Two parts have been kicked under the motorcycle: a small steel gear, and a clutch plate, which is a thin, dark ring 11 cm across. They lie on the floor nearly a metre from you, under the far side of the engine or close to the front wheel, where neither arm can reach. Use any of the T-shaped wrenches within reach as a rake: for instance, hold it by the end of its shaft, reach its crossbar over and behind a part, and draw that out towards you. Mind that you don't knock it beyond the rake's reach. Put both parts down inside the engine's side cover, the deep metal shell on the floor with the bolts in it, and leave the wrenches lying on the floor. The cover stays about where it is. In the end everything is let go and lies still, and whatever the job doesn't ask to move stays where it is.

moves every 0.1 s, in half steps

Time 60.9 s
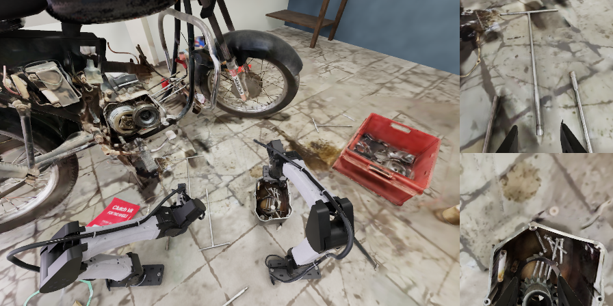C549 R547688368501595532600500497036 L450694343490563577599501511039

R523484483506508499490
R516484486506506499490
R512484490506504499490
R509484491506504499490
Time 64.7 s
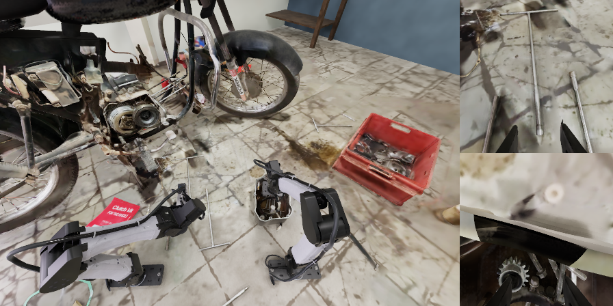C549 R550715364504595530600498492047 L450694343490563577599501511039

R495378509506498501500
R490350523516498502500
R488346512517498505500
R488354496516498502500
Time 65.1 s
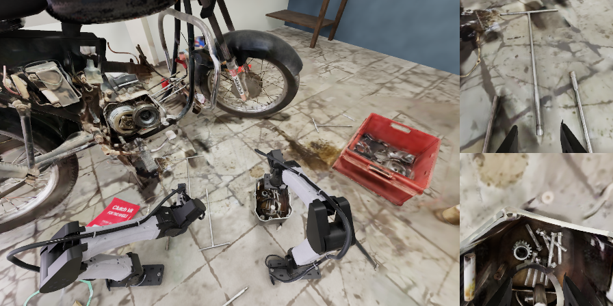C549 R549697364504596529600498492047 L450694343490563577599501511039

R487360482514500502500
R486360475514500504500
R490398486514502504500
R494434499514502504500
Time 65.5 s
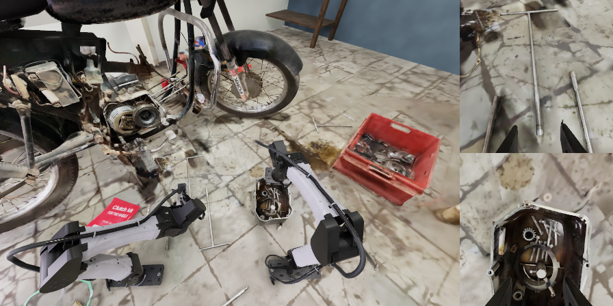C549 R548681360503595532600499493047 L450694343490563577599501511039

R498466500508502501500
R498474498506502501500
R498474500508500501500
R498474500508500501500
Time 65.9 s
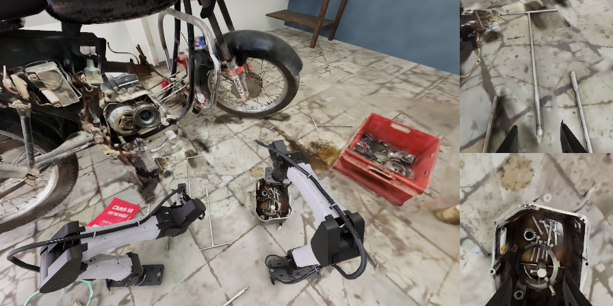C549 R547680360503595532600499493047 L450694343490563577599501511039

R500474502506500501500
R500480502
R500490502
hold
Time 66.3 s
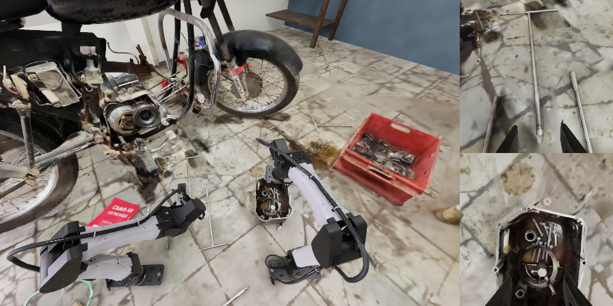C549 R547677360503594535600500492047 L450694343490563577599501511039

hold
hold
hold
hold
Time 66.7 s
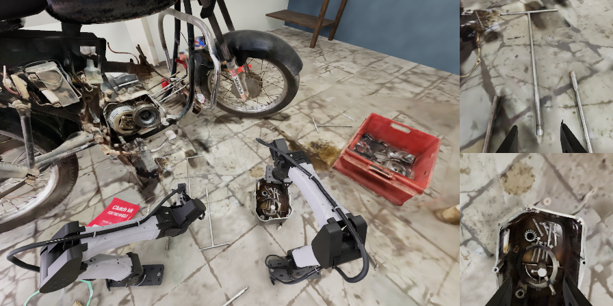C549 R547677360503594535600500492047 L450694343490563577599501511039

hold
hold
hold
hold
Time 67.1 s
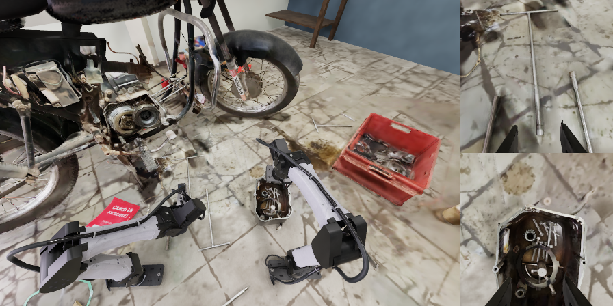C549 R547677360503594535600500492047 L450694343490563577599501511039

hold
hold
hold
hold
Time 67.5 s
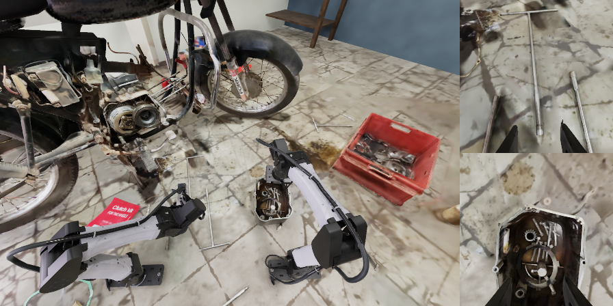C549 R547677360503594535600500492047 L450694343490563577599501511039

done
